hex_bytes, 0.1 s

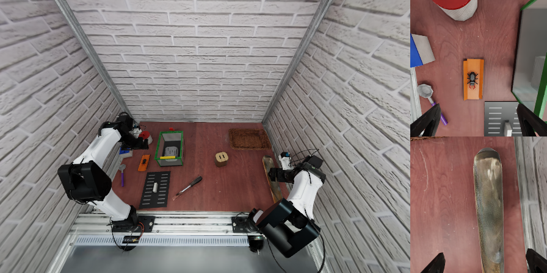R 415 668 268, 2 91 42, 100 0 -6, 95. L -399 657 429, -1 98 21, 100 0 6, 94. Camera 810, 1 78 62, 100 -1 0

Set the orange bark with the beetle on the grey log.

8008008008008008000127D77DB84E8007F2801000
